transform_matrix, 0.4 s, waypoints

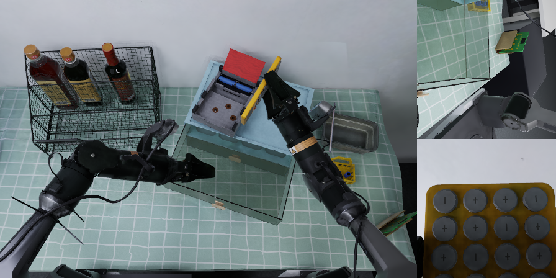R 385 -134 390, 84 48 23, 31 -10 -94, 88. L 218 21 300, 6 -85 -53, -21 -53 82, 99. Camera -1 1 937, 43 -1 -90, 0 -100 1
right matrix: 0.434 0.315 0.844 0.385 -0.870 -0.098 0.483 -0.134 0.235 -0.944 0.231 0.390; gripper: 0.088
left matrix: 0.976 -0.211 0.063 0.218 -0.059 -0.529 -0.847 0.021 0.212 0.822 -0.528 0.300; gripper: 0.099

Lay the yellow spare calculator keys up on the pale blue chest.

right matrix: 0.373 0.060 0.926 0.452 -0.776 -0.526 0.347 -0.149 0.508 -0.848 -0.149 0.349; gripper: 0.078
left matrix: 0.983 -0.156 0.096 0.186 -0.091 -0.871 -0.482 0.061 0.159 0.465 -0.871 0.187; gripper: 0.100
